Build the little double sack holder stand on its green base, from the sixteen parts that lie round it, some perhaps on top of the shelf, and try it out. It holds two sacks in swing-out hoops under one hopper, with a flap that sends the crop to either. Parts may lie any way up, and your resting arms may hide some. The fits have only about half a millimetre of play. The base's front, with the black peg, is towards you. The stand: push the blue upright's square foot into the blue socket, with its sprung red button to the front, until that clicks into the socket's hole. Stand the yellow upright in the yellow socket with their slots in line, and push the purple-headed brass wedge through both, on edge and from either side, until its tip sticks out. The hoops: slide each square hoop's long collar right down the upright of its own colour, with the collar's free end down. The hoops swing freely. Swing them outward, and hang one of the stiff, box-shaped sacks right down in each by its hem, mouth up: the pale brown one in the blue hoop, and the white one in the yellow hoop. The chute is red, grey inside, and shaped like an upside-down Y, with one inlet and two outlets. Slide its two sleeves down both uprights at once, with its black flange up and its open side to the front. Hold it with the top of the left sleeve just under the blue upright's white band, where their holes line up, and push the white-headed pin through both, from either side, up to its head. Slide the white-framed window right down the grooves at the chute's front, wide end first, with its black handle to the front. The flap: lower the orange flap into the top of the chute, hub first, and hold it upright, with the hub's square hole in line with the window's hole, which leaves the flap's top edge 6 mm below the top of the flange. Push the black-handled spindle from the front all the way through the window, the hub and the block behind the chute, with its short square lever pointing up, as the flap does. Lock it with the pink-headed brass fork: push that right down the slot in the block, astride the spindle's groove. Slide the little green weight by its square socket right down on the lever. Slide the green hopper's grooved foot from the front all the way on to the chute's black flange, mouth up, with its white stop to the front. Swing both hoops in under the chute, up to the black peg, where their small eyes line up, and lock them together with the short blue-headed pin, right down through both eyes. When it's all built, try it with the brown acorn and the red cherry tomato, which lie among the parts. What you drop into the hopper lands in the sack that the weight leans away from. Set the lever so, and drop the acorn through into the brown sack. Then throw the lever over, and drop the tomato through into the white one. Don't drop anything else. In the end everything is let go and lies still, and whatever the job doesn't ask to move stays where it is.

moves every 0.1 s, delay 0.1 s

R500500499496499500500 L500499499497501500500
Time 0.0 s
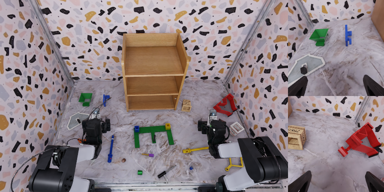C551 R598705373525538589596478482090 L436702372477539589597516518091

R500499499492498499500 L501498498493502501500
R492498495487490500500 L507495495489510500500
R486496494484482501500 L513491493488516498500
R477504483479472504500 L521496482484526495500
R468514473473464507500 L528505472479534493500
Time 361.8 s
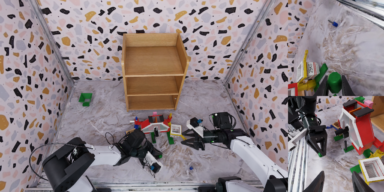C551 R545686332413548511521517596045 L524707322586551507460575447020

R449518482512480499500 L492460499543519474490
R455517484510485501500 L491465498538516478490
R471514488505491501500 L492477497527511486490
R482510491502495500500 L492488497517506492490
R493507496 L496492497510504495490
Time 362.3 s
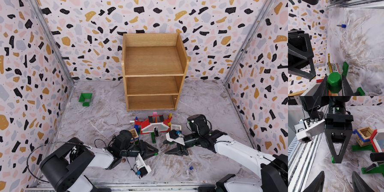C551 R526692323413549490492506600045 L519701322595529507472595486020

R498507497 L498493498507503496490
R500507498 L500490499506502496490
R500507498 L501490499505501496490
R500507497 L501491499504501496490
R500507497 L501492499503501496490
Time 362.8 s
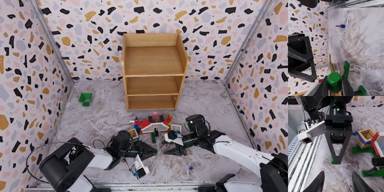C551 R525692322413549490491505600045 L518701322596528506472596491020

R501506498 L501493499503501496490
R501504500 L501495500502501497490
R500502500 L500497500
hold
hold
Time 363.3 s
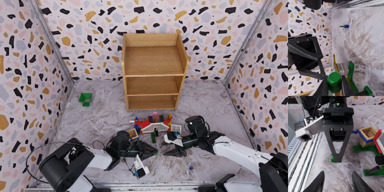C551 R525693322414549490492506600045 L518698322597524506476597495020

L499502500
L500503500
L500503500
L500503500
L500503500
L500502500
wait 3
R497499503501502502500
R493497506502503504500
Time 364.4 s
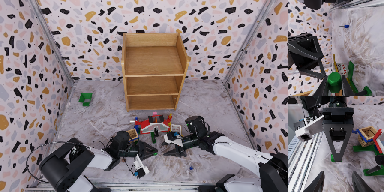C551 R525694322414549490492506600045 L518698322597524506476597494020

R488498505502504505500
R484498505503504506500
R483501503502504505500
R484502504502504505500
R483502506502504504500
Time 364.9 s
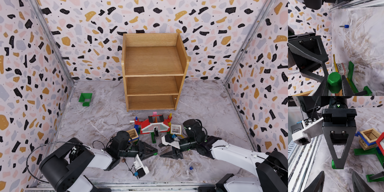C551 R521695320412546492494506600045 L518698322597524506476597494020

R482502506502503503500
R485503503501502502500
R488505500500500500500
R494503501
R496500503
